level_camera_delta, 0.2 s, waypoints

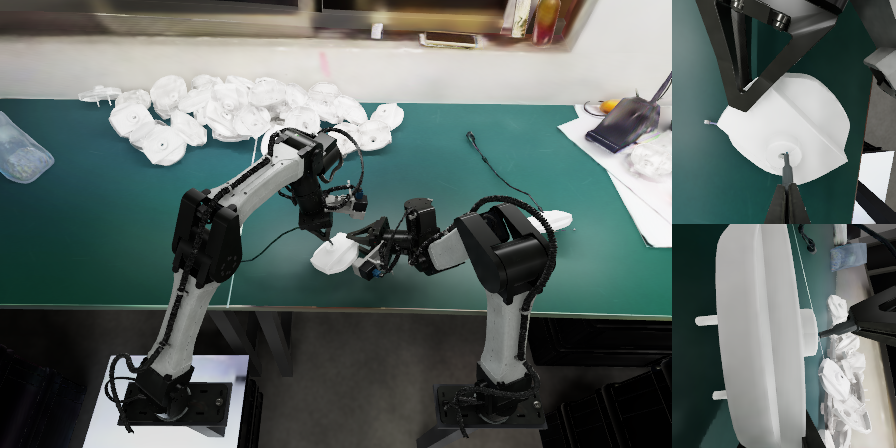R 42 837 521, -89 36 28, -27 -91 32, 18. L -23 787 501, 26 94 -22, 2 -23 -97, 3. Camera 880, 0 83 56, 100 0 0

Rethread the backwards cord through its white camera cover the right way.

R504511495498500501487 L506526498496501504497
